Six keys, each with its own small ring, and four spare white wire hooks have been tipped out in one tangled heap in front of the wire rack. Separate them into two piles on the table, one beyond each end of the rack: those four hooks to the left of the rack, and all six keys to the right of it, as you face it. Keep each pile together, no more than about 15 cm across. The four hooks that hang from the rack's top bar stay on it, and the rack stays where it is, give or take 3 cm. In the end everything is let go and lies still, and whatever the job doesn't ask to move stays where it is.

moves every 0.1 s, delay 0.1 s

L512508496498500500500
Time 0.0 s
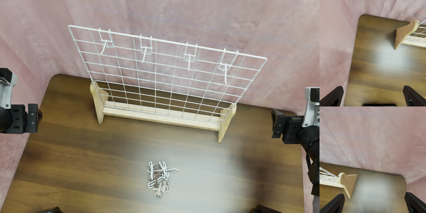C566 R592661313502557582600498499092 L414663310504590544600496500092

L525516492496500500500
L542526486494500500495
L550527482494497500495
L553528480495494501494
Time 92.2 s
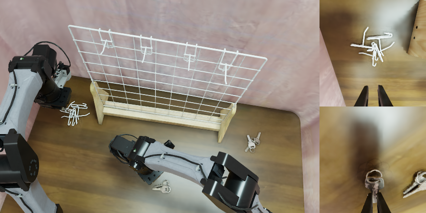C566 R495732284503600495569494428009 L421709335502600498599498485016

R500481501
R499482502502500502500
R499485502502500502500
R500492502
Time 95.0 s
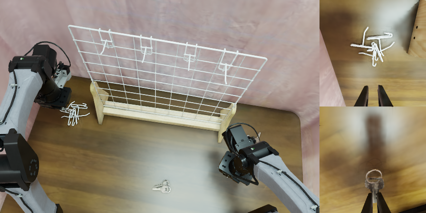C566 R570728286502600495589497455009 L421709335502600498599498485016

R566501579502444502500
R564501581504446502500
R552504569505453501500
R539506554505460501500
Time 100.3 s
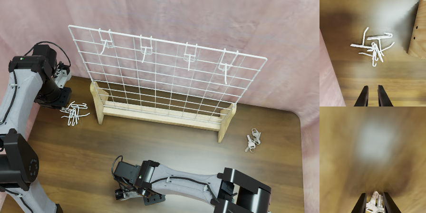C566 R499735271503600502476499597027 L421709335502600498599498485016

R498508500500503502495
R498507500500503502494
R499507500500503501494
R499506500500503502494
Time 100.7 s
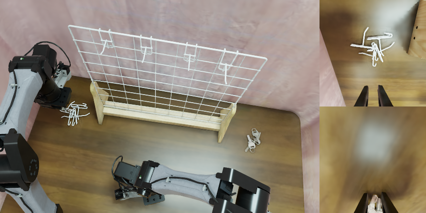C566 R499735271503600502476499597019 L421709335502600498599498485016

R499506500500503502494
R499505500500502501494
R500505499499501501494
R501505498499501501495
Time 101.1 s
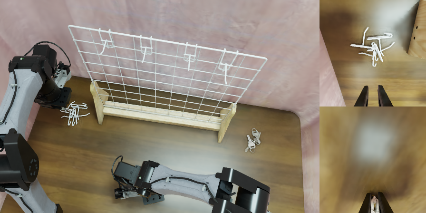C566 R498735272502600504477497597011 L421709335502600498599498485016

R501505497498501501495
R501496497498501501495
R502488497498501500495
R501478497498501501507
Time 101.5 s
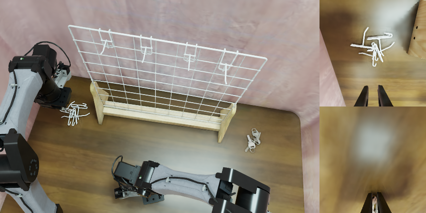C566 R498735272502600504478497597009 L421709335502600498599498485016

R501468497
R500468498
R498471500
R499476500
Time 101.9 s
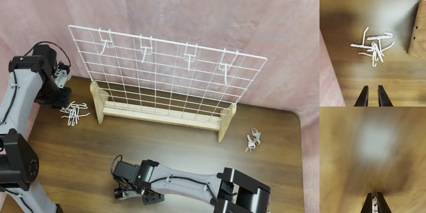C566 R499733271503600502478499597010 L421709335502600498599498485016

R499480500
R498480500
R497480501
R497482501
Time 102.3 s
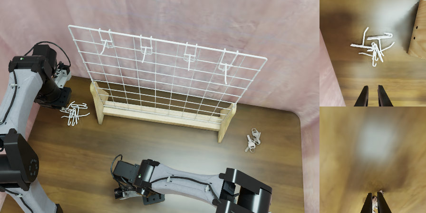C566 R499731271503600501478499598010 L421709335502600498599498485016

R498488501
R501496500
hold
R501502500
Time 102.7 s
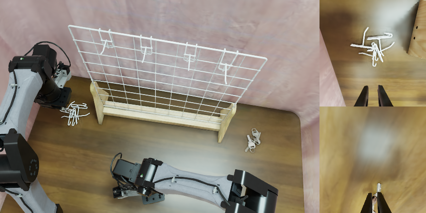C566 R498727271501600502478498598010 L421709335502600498599498485016

hold
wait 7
R517502503500509499500
R534502505500518499500
R558502508500529500500
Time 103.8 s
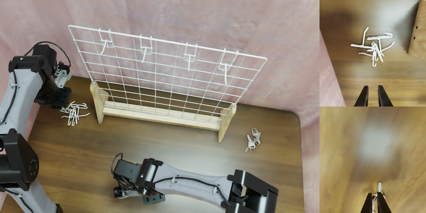C566 R503728270504600501483500599010 L421709335502600498599498485016

R568498514501538502500
R572497516503544503500
R570499516503546503500
R571501515503546503500
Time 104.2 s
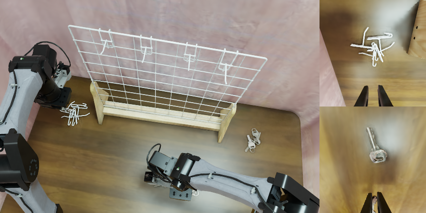C566 R532727274504600500531499595010 L421709335502600498599498485016

R573502515502546502500
R574503514502545501500
R575503513501544500500
R578504510500542499500
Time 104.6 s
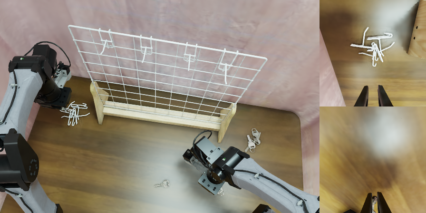C566 R554727280501600502571498571010 L421709335502600498599498485016

R580504507498541499500
R578504511498538499500
R576504515497534499500
R566504532497518499500
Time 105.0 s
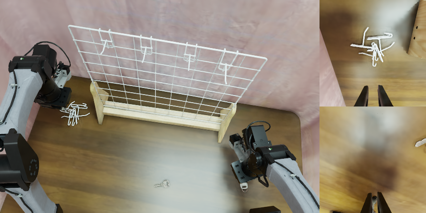C566 R581728284502600500597498524010 L421709335502600498599498485016

R559503553499505499500
R540500576503495499500
R525500585505493498500
R510502576504493498500
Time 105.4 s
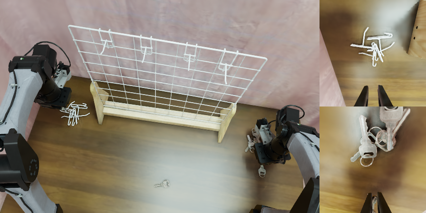C566 R596728302501600496599500515010 L421709335502600498599498485016

R502504565503495499500
R498510540501497499500
R499516522
R500515508
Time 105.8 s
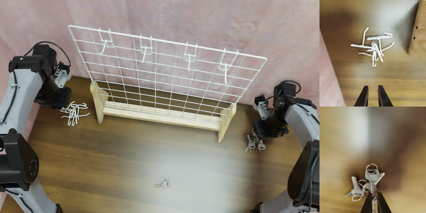C566 R597729318501600499598499519010 L421709335502600498599498485016

R500511506
R500509505500499499514
R500508504500499499511
R498499498500499499506
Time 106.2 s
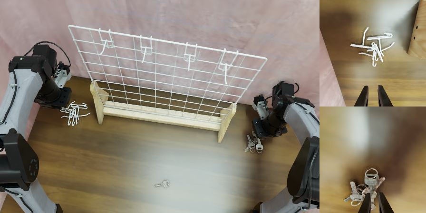C566 R597730318501600499598499518021 L421709335502600498599498485016

R497490492
R490490466
R484490441
R473492422
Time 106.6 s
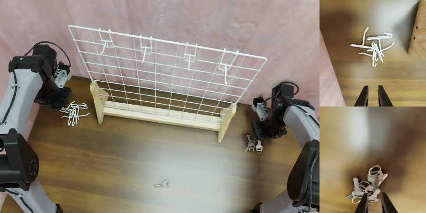C566 R594729310501600499598499519021 L421709335502600498599498485016

R466494422
R456497430499490499500
R450498437498482499500
R444499449497472499504
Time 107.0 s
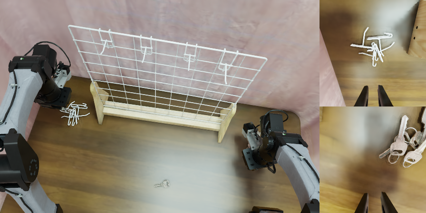C566 R579727289502600502595498531021 L421709335502600498599498485016

R441499455496466499500
R439500466496464498500
R438500474497463498500
R436499484498464498500
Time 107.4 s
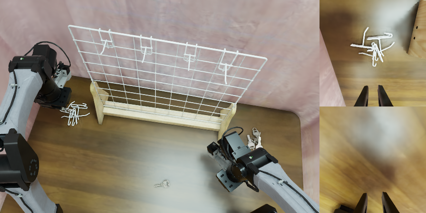C566 R557727277502600500571498570024 L421709335502600498599498485016

R431496495500464499500
R426494502502463501500
R424495503502460502500
R424496503502458503500
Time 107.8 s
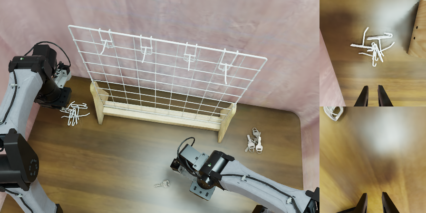C566 R534726274504600499537499593024 L421709335502600498599498485016

R425496501502456502500
R433497501502458502500
R441498500501461501500
R460499500501469500500
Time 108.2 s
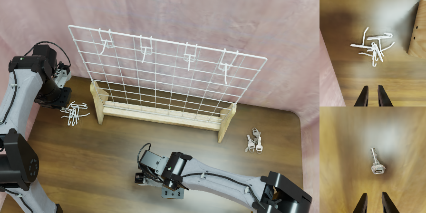C566 R510725274500600502496498600024 L421709335502600498599498485016

R474500499500476498500
R491501498500485497500
R498501499500490496500
R503502499499494496500
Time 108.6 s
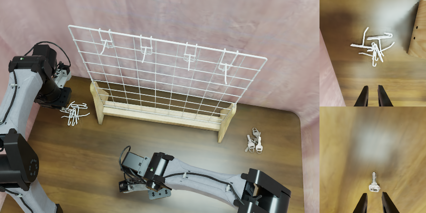C566 R503724274498600502480497598024 L421709335502600498599498485016

R503502499500496497500
R503502499500497497500
R503502499500497497500
R502502500500497497500
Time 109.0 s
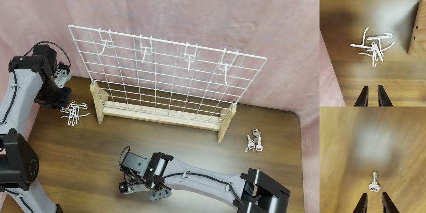C566 R503724274499600502478498597024 L421709335502600498599498485016

R501502500
hold
hold
hold
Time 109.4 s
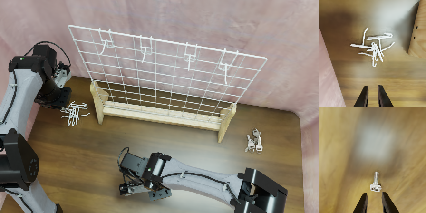C566 R503725273501600501475499597024 L421709335502600498599498485016

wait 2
R500509502500502500500
R500519504500503500500
R500526503
R500531503500503501500
R500527503501502502500
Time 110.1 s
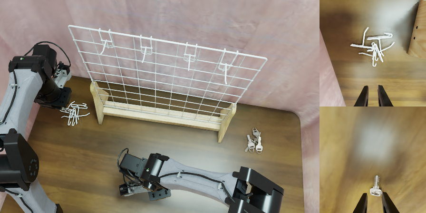C566 R504730273503600500475500597024 L421709335502600498599498485016

R498523503501502503500
R497517503501502503500
R497515503501502503500
R499512503501502502495
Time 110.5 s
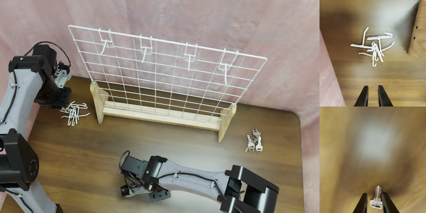C566 R503734273502600501476500597024 L421709335502600498599498485016

R500509502501502501495
R501508502500502501494
R501507502500503501494
R501506502500503501494
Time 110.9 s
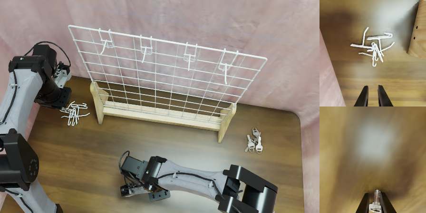C566 R503735273502600501476499597016 L421709335502600498599498485016

R501506501500502501494
R502506501500502501495
R502505500500502500495
R502505500500502500495
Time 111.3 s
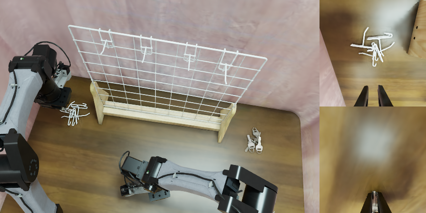C566 R503735274501600502476498597009 L421709335502600498599498485016

R503505499499501500495
R503497499499501500495
R503489499499501500507
R502479499
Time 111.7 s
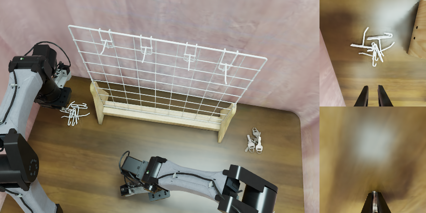C566 R503735274502600502476498597009 L421709335502600498599498485016

R502469499
R502469500
R499472501
R500478500
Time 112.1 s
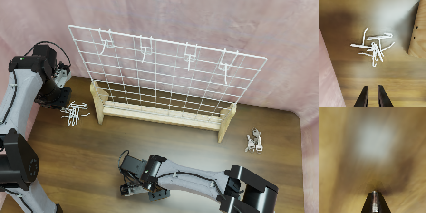C566 R503732274503600502476499597009 L421709335502600498599498485016

R500481500
R499482501
R499482501
R498484501501501503500
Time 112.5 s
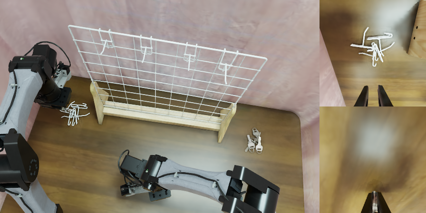C566 R503731274503600502476499597009 L421709335502600498599498485016

R499489501
R500496500
hold
hold
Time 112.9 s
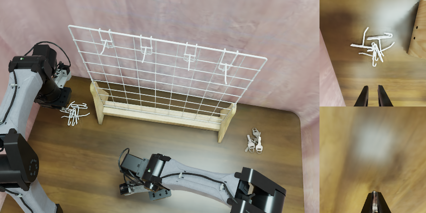C566 R503727274501600502477498597009 L421709335502600498599498485016

hold
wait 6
R515502501500508500500
R532502503500517500500
R555502504500528500500
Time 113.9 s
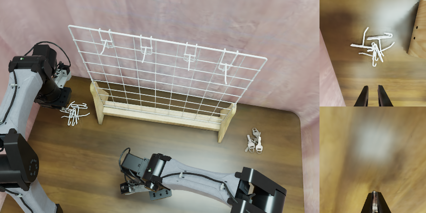C566 R507728274503600502483499598009 L421709335502600498599498485016

R565499505500536501500
R568499506501541503500
R568501506502542503500
R568503505501543502500
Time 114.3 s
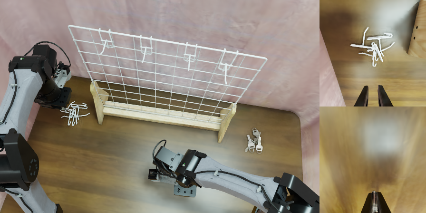C566 R532727276504600501523498597009 L421709335502600498599498485016

R568503505501542501500
R570503504501542501500
R573504501499541500500
R575505500498540499500
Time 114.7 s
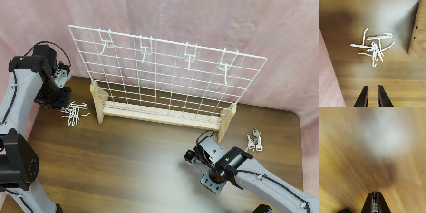C566 R555726280501600503567497574009 L421709335502600498599498485016

R575505500496538499500
R571506507496536499500
R567505514496533499500
R555505531496531500500
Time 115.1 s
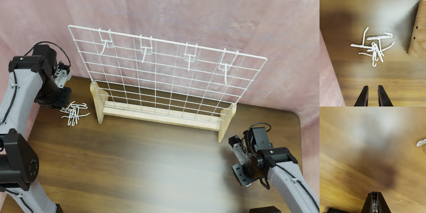C566 R583727283502600499597498526009 L421709335502600498599498485016

R545503551499531500500
R528501570502532499500
R515501577504535498500
R504503569503534499500
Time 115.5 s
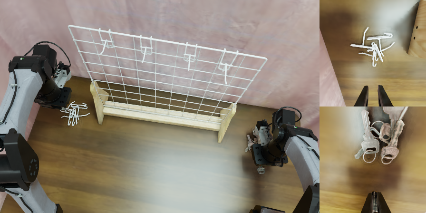C566 R593727300501600496600499497009 L421709335502600498599498485016

R498506559503533499500
R496512537502523499500
R496517521501515500500
R497515510500508500500
